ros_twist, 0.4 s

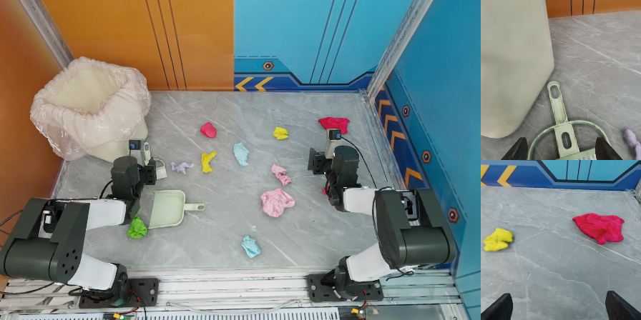R 399 -300 91, 90 -2 -44, -1 -100 4, 79. L 379 284 79, 89 6 -45, 2 -99 -10, 56. Camera -110 1 851, 53 -3 -85, -3 -100 2

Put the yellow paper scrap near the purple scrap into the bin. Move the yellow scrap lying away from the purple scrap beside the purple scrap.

right_twist: {linear: {x: 0.096, y: 0.068, z: 0.003}, angular: {x: -0.16, y: 0.44, z: 0.48}}
right_gripper: {position: 0.078}
left_twist: {linear: {x: -0.002, y: -0.111, z: 0.012}, angular: {x: -0.03, y: 0.44, z: -0.09}}
left_gripper: {position: 0.055}
